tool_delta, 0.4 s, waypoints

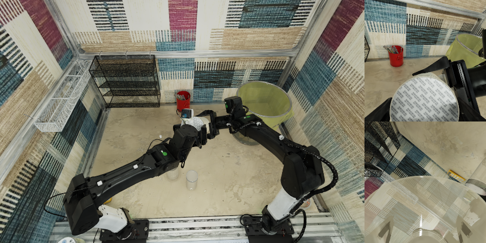R 63 636 489, -92 38 12, 14 59 -79, 82. L 44 582 448, 33 32 89, 94 -19 -28, 86. Camera 885, -1 78 63, 100 1 0

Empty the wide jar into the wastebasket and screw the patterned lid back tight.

R495501501498496499459 L497502498477499543460
